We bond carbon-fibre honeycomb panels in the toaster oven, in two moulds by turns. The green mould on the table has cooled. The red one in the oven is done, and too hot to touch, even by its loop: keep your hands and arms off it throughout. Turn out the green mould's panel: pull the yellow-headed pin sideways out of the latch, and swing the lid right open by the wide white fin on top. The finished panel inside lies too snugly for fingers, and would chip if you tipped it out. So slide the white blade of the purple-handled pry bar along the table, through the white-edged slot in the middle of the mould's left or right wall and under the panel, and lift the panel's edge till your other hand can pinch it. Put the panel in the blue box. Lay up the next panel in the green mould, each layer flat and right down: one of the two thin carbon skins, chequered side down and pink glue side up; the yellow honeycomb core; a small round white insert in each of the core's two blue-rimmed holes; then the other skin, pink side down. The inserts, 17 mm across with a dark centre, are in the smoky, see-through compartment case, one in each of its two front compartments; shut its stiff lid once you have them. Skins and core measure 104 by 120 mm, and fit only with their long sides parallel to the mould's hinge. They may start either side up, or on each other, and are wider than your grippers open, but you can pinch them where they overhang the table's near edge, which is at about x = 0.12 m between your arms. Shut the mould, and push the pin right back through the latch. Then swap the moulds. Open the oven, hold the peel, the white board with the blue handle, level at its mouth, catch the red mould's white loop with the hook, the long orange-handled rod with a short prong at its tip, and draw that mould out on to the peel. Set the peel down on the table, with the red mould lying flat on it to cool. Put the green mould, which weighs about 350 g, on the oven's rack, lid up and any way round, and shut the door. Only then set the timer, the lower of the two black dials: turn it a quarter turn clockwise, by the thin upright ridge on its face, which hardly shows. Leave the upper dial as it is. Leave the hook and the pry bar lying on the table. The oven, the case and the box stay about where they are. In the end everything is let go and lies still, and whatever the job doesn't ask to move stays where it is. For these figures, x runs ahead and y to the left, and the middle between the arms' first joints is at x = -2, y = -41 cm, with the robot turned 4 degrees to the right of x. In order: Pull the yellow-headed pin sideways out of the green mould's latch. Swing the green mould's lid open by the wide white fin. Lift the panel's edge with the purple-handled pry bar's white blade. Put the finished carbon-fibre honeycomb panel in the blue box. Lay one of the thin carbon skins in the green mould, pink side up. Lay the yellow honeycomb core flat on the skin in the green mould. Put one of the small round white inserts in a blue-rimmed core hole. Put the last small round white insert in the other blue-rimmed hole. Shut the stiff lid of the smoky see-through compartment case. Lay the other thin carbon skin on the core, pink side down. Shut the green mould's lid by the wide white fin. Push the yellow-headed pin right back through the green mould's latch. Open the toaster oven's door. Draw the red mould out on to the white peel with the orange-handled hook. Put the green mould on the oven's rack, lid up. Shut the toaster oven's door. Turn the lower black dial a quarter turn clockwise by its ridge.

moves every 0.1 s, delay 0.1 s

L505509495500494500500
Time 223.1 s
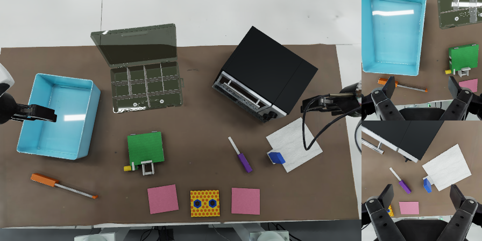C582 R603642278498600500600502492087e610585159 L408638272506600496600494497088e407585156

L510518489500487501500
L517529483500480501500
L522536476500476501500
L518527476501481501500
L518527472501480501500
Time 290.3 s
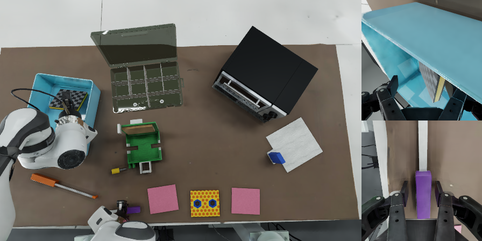C582 R448720187494600503493496600044e561607170 L391701300459565564490566426080e407591171

R503499499 L501500498
R504500499
R503500499
R503500499
hold
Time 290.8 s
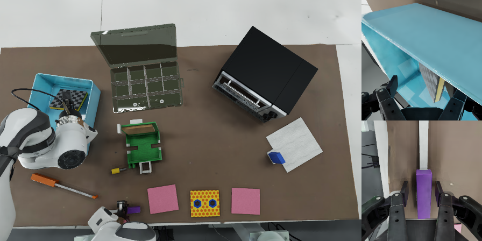C582 R449719187494600504493496600044e561607170 L391701300459565564490566426080e407591171

hold
R500495500
R500490501
R500482500
R500476500
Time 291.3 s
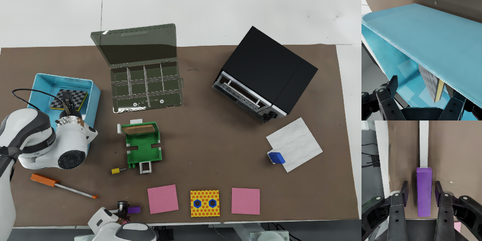C582 R450718187495600504493495600044e562605169 L391701300459565564490566425080e407591171

R500475499
R499477498
R499484498497501501500
R498488498496501501500
R498491498496500501500
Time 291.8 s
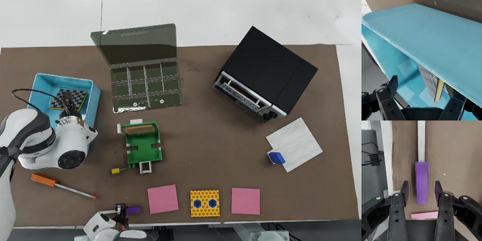C582 R450710187495600507493493599044e565603167 L391701300459565564490566426080e407591171

R498491497496500500500
R498490497496500500500
R497488497496500501500
R496488497496500501500
R496491498496500501500
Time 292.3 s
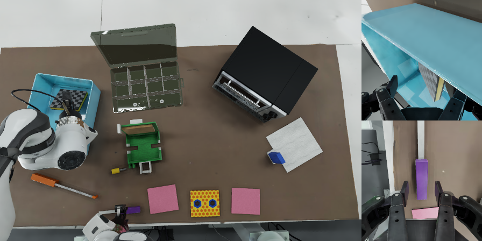C582 R451708187495600507493493600044e566602167 L391701300459565564490566426080e407591170

R496494498495499501500
R496496498495499501500
R496498498495499501500
R496498498496499501500
R495498498496499501500
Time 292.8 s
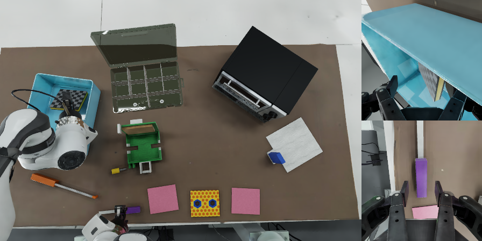C582 R451706187495600506494493600044e566601166 L391701300459565564490566426080e407591170

R495498498496499501500
R496499499
R497500500
R497502500
R497503500
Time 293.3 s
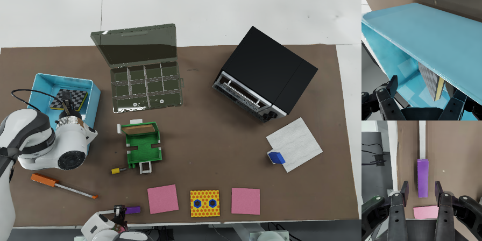C582 R451705187494600503493496600044e567601167 L391701300459565564490566426080e407591170

R497503499
R497503499
R498503500
R498502500
hold
hold
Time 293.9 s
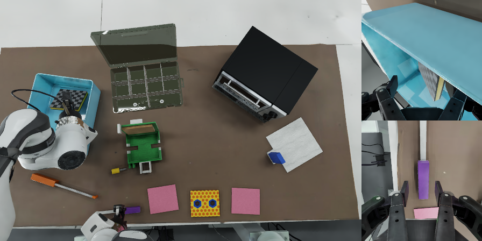C582 R450706187494600502493497600044e566602167 L391701300459565564490566426080e407591170

hold
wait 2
R506499505503505497500 L500497498
R510498510506510495500 L500495496
R515496516509516493500 L499487491
R518494522512521491500 L498480485
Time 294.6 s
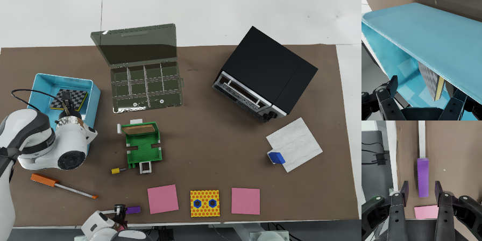C582 R451706187497600503497497600044e566602167 L391701300459565564490566426080e407590170

R520493524514524490500 L497469483
R521491526516525490500 L497462482
R520491526516526490500 L496455484
R520491526516526490500 L496451486
R512494520513519493500 L496465488
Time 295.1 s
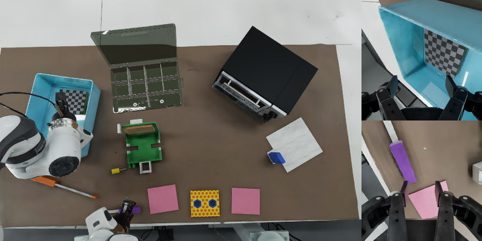C582 R460703195515598516526481595044e563603165 L391687297459564565489567427080e406587161

R511495520513518493500 L497475490
R512497522513520493500 L498484491
R515497524515523491500 L498493494497499499500
R516497525516524490500 L499497495497499499500
R515498525516525490500 L499500496
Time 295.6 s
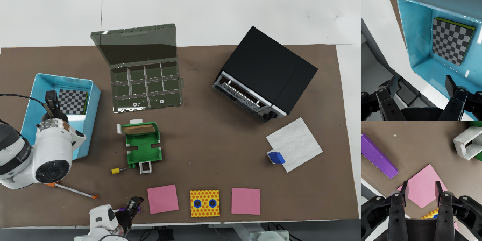C582 R466701200529593521542468585044e560605164 L390679295458564565489567427080e406585154

R515499525516525490500 L500501496
R515501525516525490500 L501501497
R515502525517525490500 L501500497
R515503525517525490500 L500500497
R515505525518525490500 L500499498
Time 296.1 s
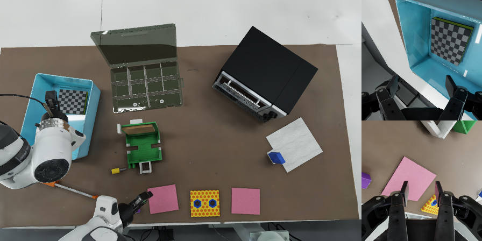C582 R475701206549584522559449563044e553612164 L390680295458565564489566426080e406585154

R516507525518524490500 L500499498
R516509525518524490500
R517512524518524490500
R517514524518524489500
R516517521517522490500
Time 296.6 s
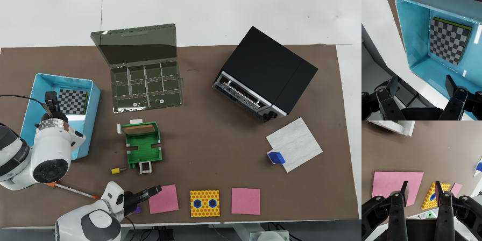C582 R483704212567573517565433535044e545623166 L391679294458565563490566425080e406585153

R512518518515520492500
R507516514512516494500
R502514509509510497500
R498512505507506499500
R496510502506504500500
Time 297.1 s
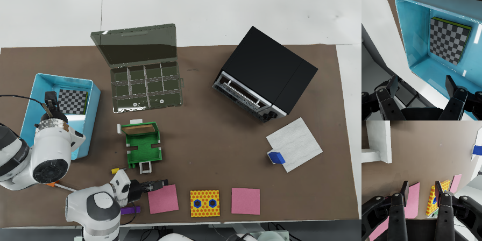C582 R488712218576564510562423516044e540636169 L390679294458565563490566425080e406585153

R497506501506503501500
R497506501506503501500
R498507502505503501500
R498507503505502501500
R498508503505502501500
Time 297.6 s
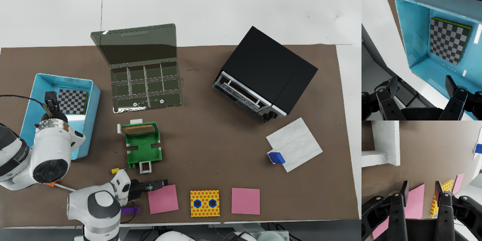C582 R488714217577564510562423514044e539638169 L390679294458565563490566425080e406585153

R498508504505502501500
R497507504505502501500
R497506504505502502500
R496506504505502502500
R496506504505502502500
R496506504505502502500
R496506504505502502500
R496506504505502502500
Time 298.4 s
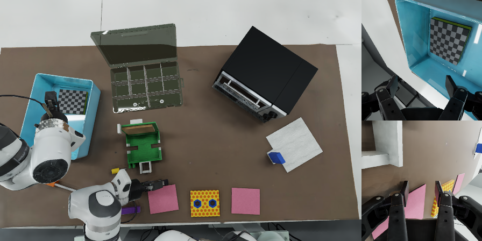C582 R489715217577563510562423514044e539639169 L390679294458565563490566425080e406585153

R496505504505501502500
R497505503503500501500
R497505503
R498505502
R498505502
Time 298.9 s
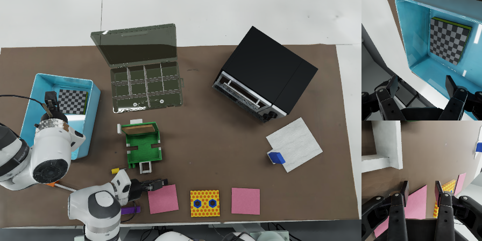C582 R488715218577563511562423510044e539639168 L390679294458565563490566425080e406585153

R499505501
R499505501
R499505501
R499505501
R499505501
R499505501
R499505501
R499505501
R499497501
R499489501
R499487501
R501486500
R503489499
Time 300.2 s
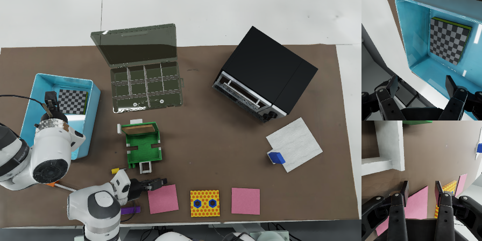C582 R487715218576564512564423510044e539639168 L390679294458565563490566425080e406585153

R504492498
R505495498
R505498498
R505499498
R505501498
R505502498
R505503498
R505503498
R505503498
R505503498
R505503498
R505503498
R505503498
R505503498
R505503498
R505503498
R505503498
R505503498
R505503498
R505503498
R505502498
R505501498
R505498498
R505496498
R505495498
R505495498
R505495498
R505495498
R505495498
R505495498
R506496492
R507497487
R507498481
R508498475
R508498472
R508498470
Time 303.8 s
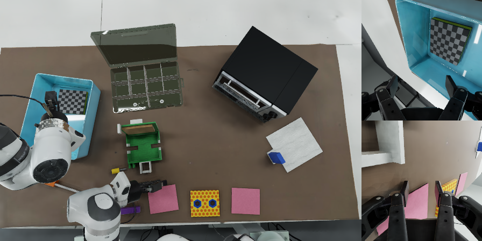C582 R487715215576564512563423509044e539637167 L391679294458565563490566425080e406585153

R509498470
R509496472
R509496472
R509496472
R509496471
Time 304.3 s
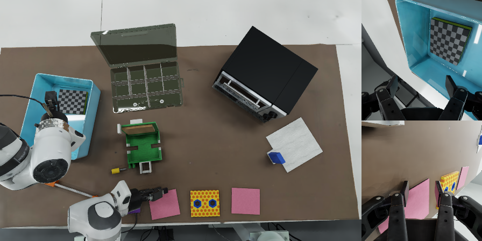C582 R488715207576564512563423509044e540632165 L391679294458565563490566425080e406585153

R509496471
R509496471
R509496471
R509496471
R509496471
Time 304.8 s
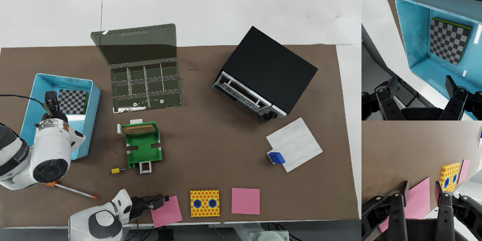C582 R489715201576564511563423509044e541628163 L391679294458565563490566425080e406585153

R509496475
R508496480
R507496485
R506496489
R506496491
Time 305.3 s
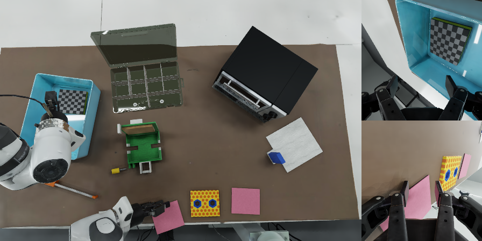C582 R490715195576563512563423509044e542625161 L391679294458565563490566425080e406585153

R506496492
R505485496
R504473499
R513463502500498500500
R522454503501496499500
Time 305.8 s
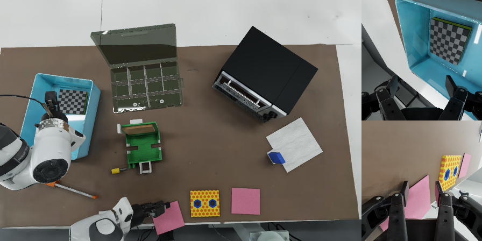C582 R490714195576564512563423509044e544623161 L391679294458565563490566425080e406585153

R537453501502493497500
R548455499503490496500
R554459498504487495500
R546467500503487496500
R550464496505483495500
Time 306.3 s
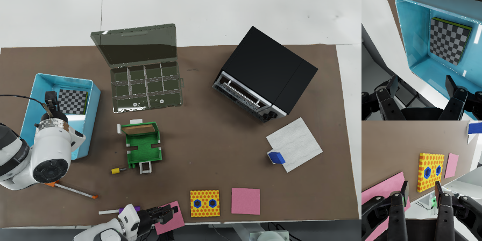C582 R500703194577562516561421509044e551612158 L391679294458565563490566425080e406585153

R553459494506478494500
R545455488508473492500
R536452483510470492500
R518455479511469492494
R503459478511468492494
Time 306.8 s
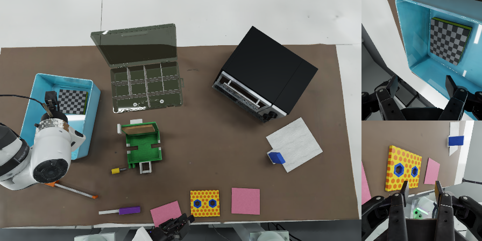C582 R515692187574553541551416516044e564598150 L391679294458565563490566425080e406585153

R493465478511468491494
R488469479512469490500
R487474479512470489500
R487476479513471489500
R488479479513471489500
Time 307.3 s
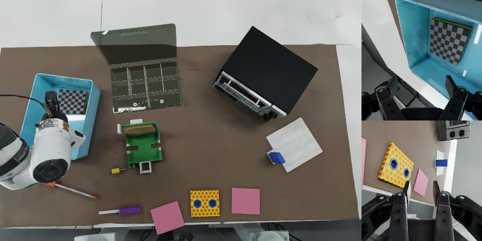C582 R512687176560542568539410521038e568594141 L391679294458565563490566425080e406585153

R487481479513471489500
R486486480513471489500
R485489480513472489500
R483494481514472489500
R480500481514472489500
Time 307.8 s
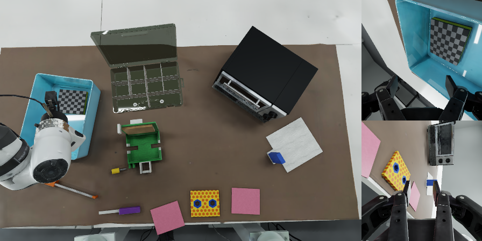C582 R509688167538527589523405519038e568594135 L391679294458565563490566425080e406585153

R476510482514473490500
R473520483513474490500
R475518486511479493500
R474524488510482495500
R473527490509483496500
